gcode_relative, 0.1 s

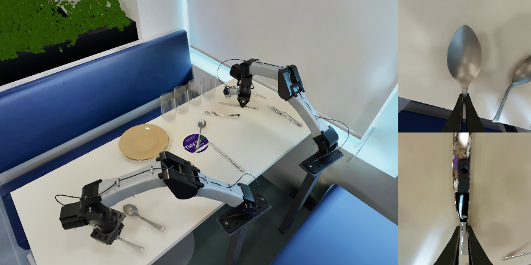R 499 -196 13, -1 -1 -100, 68 -73 0, 15. L 168 665 47, -2 -2 -100, 56 -83 1, 6. Camera -283 630 901, 59 -40 -71, -56 -83 0

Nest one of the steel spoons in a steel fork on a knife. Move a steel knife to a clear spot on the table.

T1 G91 G1 X0.8 Y0.1 Z8.4 A-0.1 B-0.2 C0.1 S0.0
T2 G91 G1 X1.5 Y-7.4 Z6.9 A0.3 B-0.2 C-0.9 S0.0
